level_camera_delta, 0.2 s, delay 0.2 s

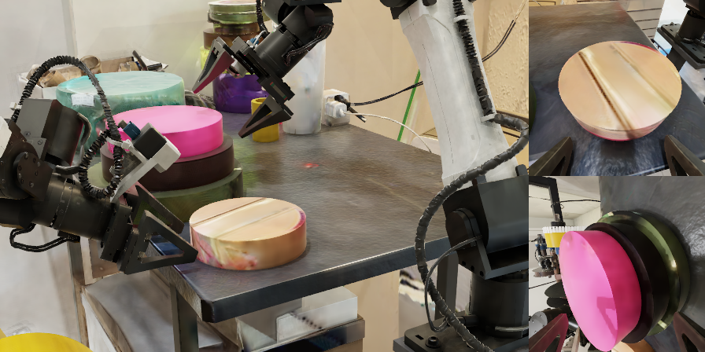R -66 234 1009, -73 67 -12, 63 74 26, 94. L -107 330 767, 87 42 23, 27 -2 -96, 86. Camera 350, -1 32 95, 100 3 0

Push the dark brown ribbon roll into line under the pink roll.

R499499502501500500500 L500502498499500500499
